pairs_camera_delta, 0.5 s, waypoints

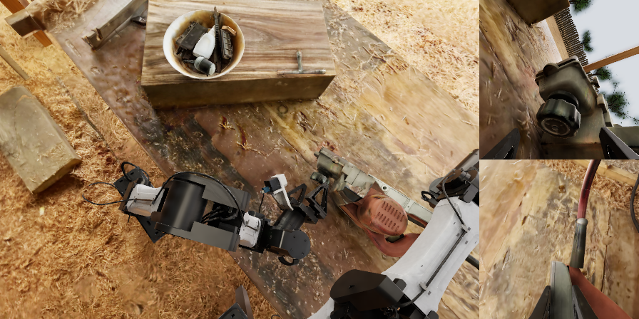R 496 164 589, 59 56 58, -57 80 -19, 22. L 194 75 686, 61 -71 36, 41 -10 -91, 83. Camera 748, 2 -30 -95

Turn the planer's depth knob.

R: position x=-3 y=+27 z=+12 rotation rx=-4.2 ry=-3.7 rz=+2.4 grip=-10 | L: position x=+18 y=-16 z=+10 rotation rx=-0.6 ry=+0.8 rz=+1.1 grip=-1
